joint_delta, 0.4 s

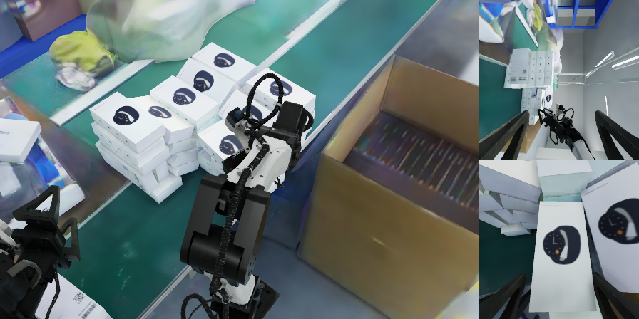R joints -72 78 52 -38 -35 -52, 188 -491 139, 66 -16 -73, -20 -98 3, 93. L joints -45 87 45 40 13 -90, 303 -127 262, 53 -85 -3, 2 -2 100, 94. Camera -203 -6 912, 40 -48 -78, -77 -63 -1

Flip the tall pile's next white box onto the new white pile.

R500527495510501500501 L500500500500500500499
